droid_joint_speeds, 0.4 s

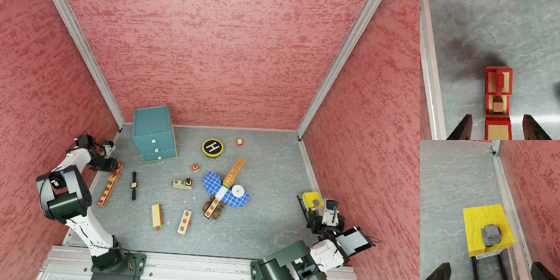R joints -67 62 21 -5 -49 -45, 211 -489 113, 86 -15 -48, -10 -99 13, 77. L joints 27 110 80 -42 11 29, 391 472 70, 34 -3 -94, -6 -100 1, 50. Camera -78 -48 896, 63 3 -77, 6 -100 1

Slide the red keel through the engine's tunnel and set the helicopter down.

[0.08, 0.10, -0.04, 0.20, 0.06, 0.09, 0.17, -0.03, 0.13, -0.09, 0.22, -0.01, -0.03, 0.47]
